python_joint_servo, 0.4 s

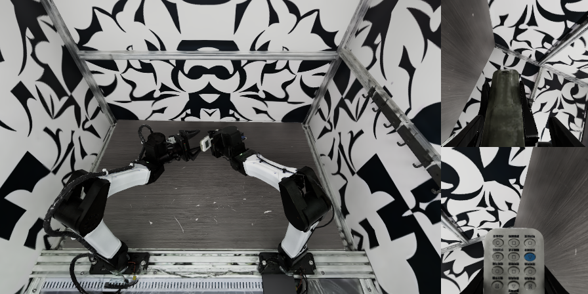R joints 32 100 68 9 -2 96, 445 -18 206, 75 52 -41, -40 -13 -91, 49. L joints -24 96 52 38 28 -109, 410 30 231, 59 -80 -11, 36 14 92, 75. Camera -135 -49 871, 62 -1 -78, 0 -100 1
right.servo_j([0.562, 1.752, 1.179, 0.154, -0.039, 1.674])
right.gripper.move(0.049)
left.servo_j([-0.415, 1.682, 0.916, 0.665, 0.493, -1.904])
left.gripper.move(0.075)

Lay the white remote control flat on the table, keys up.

right.servo_j([0.566, 1.749, 1.188, 0.144, -0.020, 1.639])
right.gripper.move(0.039)
left.servo_j([-0.371, 1.594, 0.816, 0.676, 0.639, -1.892])
